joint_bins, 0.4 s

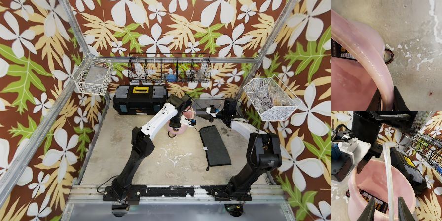R joints 0 99 65 7 -77 -57, 398 -135 242, 19 97 -11, 86 -11 49, 28. L joints -43 134 143 -93 -2 59, 349 2 171, 11 -3 -99, -97 20 -11, 15. Camera -117 66 894, 63 0 -78, 0 -100 0

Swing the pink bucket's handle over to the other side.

128 128 128 128 128 128 78 128 128 128 127 128 128 0
